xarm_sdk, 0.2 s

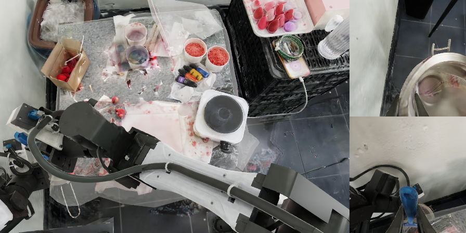R 231 244 186, 14 93 -33, 96 -21 -21, 16. L 221 346 -51, 58 6 -82, 14 -99 2, 18. Camera 118 1 682, 28 -8 -96, -10 -99 5
right.set_servo_cartesian([231.5, 243.8, 186.0, -147.9, -67.3, 47.4])
right.set_gripper_position(152)
left.set_servo_cartesian([221.4, 345.8, -51.2, 178.3, -35.4, 9.0])
left.set_gripper_position(170)

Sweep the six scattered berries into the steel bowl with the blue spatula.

right.set_servo_cartesian([237.5, 211.2, 227.5, -147.0, -70.3, 48.9])
right.set_gripper_position(0)
left.set_servo_cartesian([221.4, 345.8, -51.2, 178.3, -35.3, 9.1])
left.set_gripper_position(5)
